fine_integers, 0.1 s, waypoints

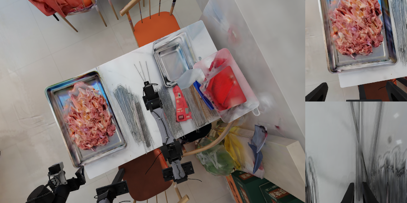R 543 -189 31, 28 2 -96, 4 -100 -1, 13. L 275 271 314, 44 -1 -90, -1 -100 1, 92. Camera 454 -176 1031, 5 -2 -100, -27 -96 0
54276,-18857,3078,-30963,-618,-4455,1346,27541,27057,31426,30490,-138,7143,9200

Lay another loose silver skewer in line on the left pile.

54458,-19013,1429,-31003,-699,-4731,1373,27526,27052,31435,30487,-137,7144,9200
